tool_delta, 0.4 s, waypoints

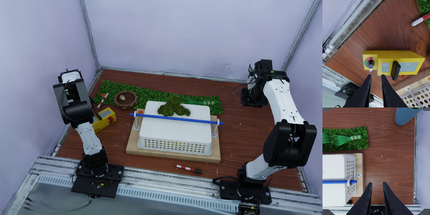R 384 657 684, 6 90 43, 99 0 -14, 26. L -346 782 720, 3 100 6, 72 -7 69, 24. Camera 882, 1 71 71, 100 -1 0

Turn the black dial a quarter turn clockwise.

R500500500500500500500 L495488503507497503501
